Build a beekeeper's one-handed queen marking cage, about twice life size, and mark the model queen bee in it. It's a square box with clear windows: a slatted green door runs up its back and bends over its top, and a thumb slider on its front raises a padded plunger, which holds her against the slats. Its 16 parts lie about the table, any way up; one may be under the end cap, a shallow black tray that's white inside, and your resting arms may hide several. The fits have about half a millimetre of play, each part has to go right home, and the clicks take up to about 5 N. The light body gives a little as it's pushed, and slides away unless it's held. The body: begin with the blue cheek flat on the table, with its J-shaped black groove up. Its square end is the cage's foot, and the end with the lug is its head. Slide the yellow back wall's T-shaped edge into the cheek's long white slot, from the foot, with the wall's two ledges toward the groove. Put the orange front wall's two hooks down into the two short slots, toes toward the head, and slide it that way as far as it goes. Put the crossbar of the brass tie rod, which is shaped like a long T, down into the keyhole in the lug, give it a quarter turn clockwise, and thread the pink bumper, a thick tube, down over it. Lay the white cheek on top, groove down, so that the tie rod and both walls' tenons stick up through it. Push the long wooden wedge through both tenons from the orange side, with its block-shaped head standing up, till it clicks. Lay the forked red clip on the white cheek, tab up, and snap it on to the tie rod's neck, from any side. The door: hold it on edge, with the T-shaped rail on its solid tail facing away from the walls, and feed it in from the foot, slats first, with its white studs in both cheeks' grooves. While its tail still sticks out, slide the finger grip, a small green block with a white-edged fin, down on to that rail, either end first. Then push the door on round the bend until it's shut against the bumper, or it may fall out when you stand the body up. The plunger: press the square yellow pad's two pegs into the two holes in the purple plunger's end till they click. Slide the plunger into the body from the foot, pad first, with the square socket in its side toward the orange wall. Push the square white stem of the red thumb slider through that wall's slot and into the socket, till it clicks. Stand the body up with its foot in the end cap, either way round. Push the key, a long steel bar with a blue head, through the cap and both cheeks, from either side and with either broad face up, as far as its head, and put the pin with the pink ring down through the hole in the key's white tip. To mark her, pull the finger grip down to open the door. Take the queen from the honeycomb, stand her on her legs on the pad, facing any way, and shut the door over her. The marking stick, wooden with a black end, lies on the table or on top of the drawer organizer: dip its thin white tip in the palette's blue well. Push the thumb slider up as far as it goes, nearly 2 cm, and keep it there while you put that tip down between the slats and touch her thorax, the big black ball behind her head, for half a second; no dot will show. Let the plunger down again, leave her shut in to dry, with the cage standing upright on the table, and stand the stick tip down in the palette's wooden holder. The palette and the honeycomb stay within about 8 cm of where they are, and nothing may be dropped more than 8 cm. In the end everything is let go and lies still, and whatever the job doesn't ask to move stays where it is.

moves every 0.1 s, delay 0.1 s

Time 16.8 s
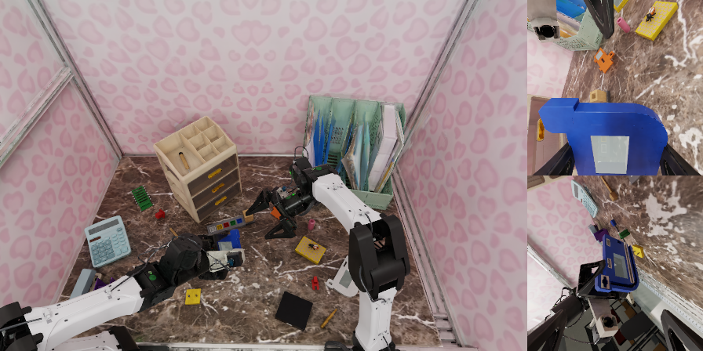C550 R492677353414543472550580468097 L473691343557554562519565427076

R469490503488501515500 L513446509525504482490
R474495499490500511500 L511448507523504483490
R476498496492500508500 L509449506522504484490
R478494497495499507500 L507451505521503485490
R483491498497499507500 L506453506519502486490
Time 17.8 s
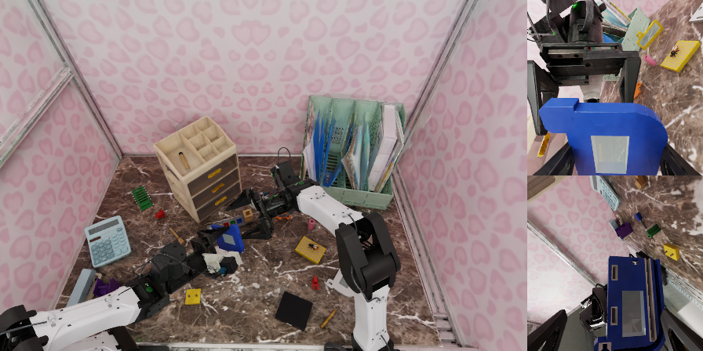C550 R478678354408526471537581455097 L476681344569525568527578444076

R498490495499498504500 L503460503516501488490
R498492495500498503500 L502463503513501490490
R499493496 L501467503511500491490
R500494497 L501470503510500492490
R501496499 L500470503510500492490
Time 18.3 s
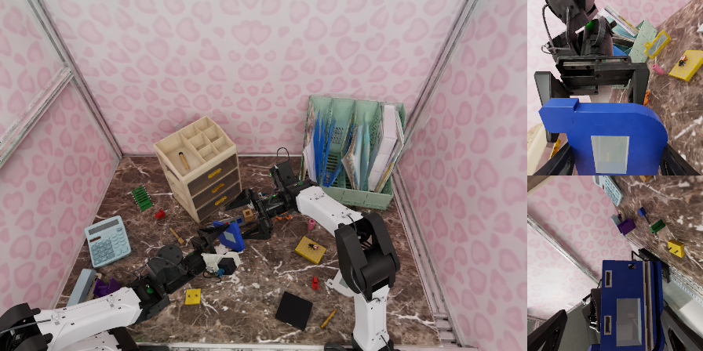C550 R477676353408523469536582455097 L477678344572517568529581449076

R501497499 L500471503509500492490
R500500500 L500474502508499493490
L501477501507500494490
L501481501506500495490
L501486500504500496490
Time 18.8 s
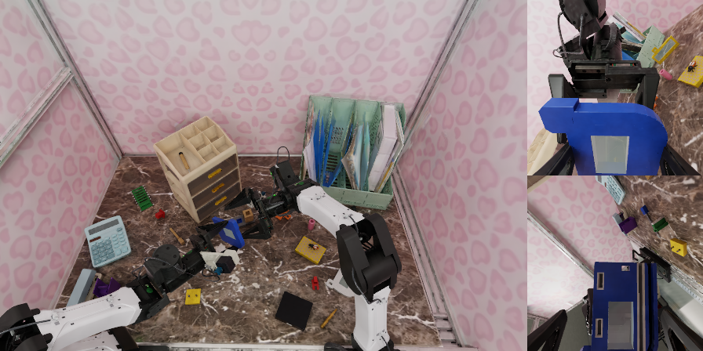C550 R477675353408523469535582456097 L477674344572510568533582453076

L500491500502500498490
L500495500
hold
hold
L501502501
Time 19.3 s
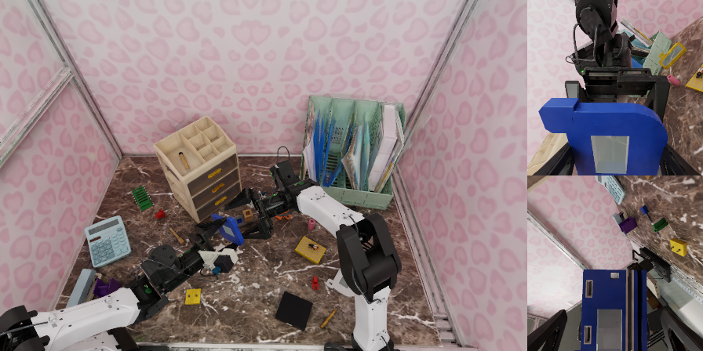C550 R477675353408523469535582456097 L477670344572506569535582456076

L501502501
L501502501
L501502501
L501503501
L500504500
L500504500
L500504500
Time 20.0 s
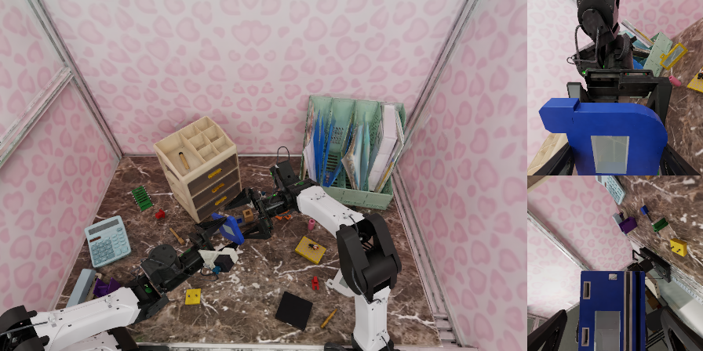C550 R477675353408523469535582456097 L477670344572506569536582456076

L500503500
hold
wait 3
R498501498
R496501495499500500500
R492501494
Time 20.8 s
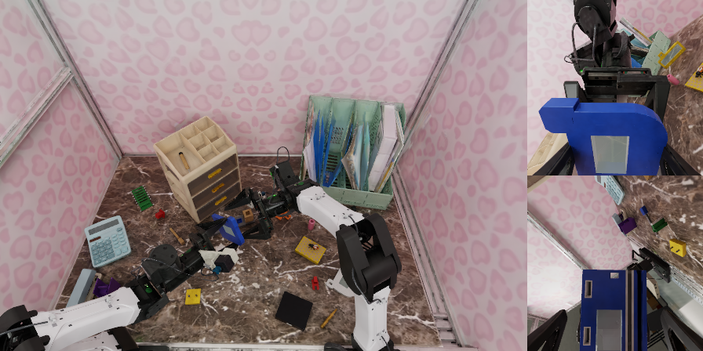C550 R477675353408523469536582455097 L477671344572507569535582455076

R491498496
R490493499
R491491501
R491492500
R491493500
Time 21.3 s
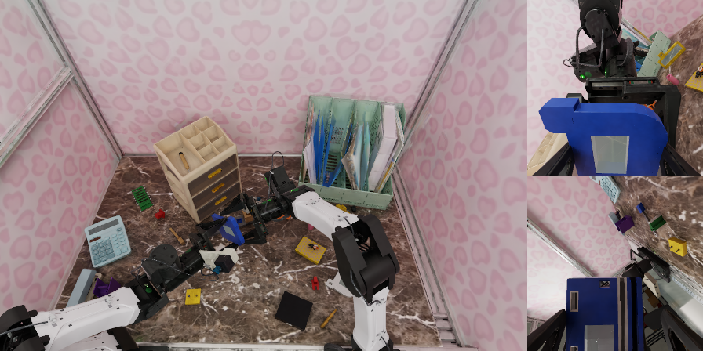C550 R474678350408523468537581454097 L477671344572507569535582455076

R493493500
R496492502
R498492503
R499491503
R500492502
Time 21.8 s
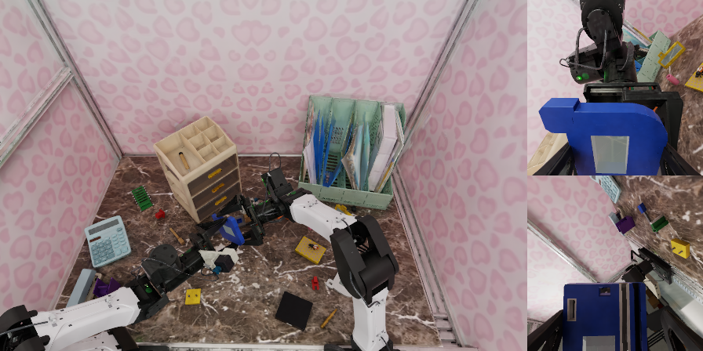C550 R472678350408523468537581454097 L477671344572507569535582455076

R500492502
R500493501
R500495501
R500498501
hold
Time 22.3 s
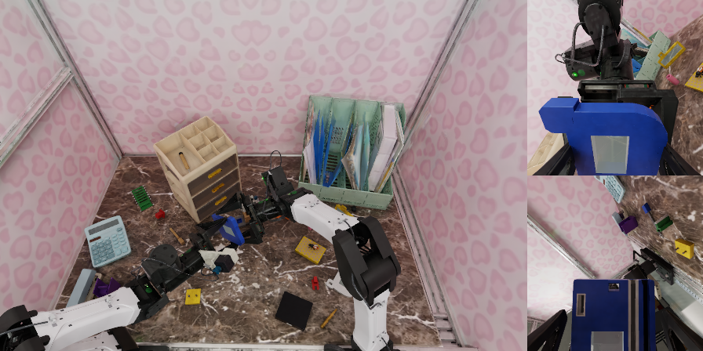C550 R471676350408523469535582455097 L477671344572507569535582455076

hold
R500501500499500500466
R500501500499500500466
R500501500500500500482
R500501500500500500487
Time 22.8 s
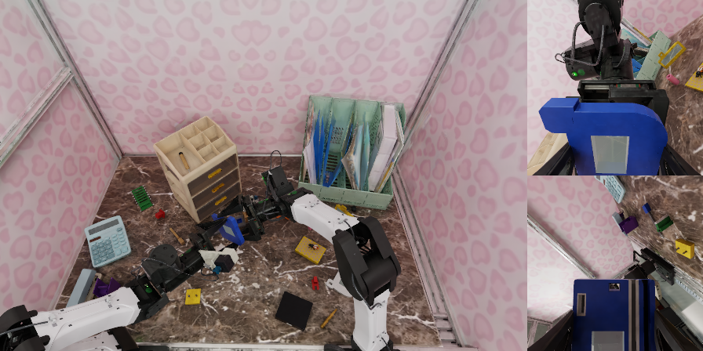C550 R471676350408523469535582455076 L477671345572507569535582455076

R500501500500500500487
R500501500500500500487
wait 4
L500500500500500499514
L500500500500500499514
L500500500500500500510
R500498500 L500504500
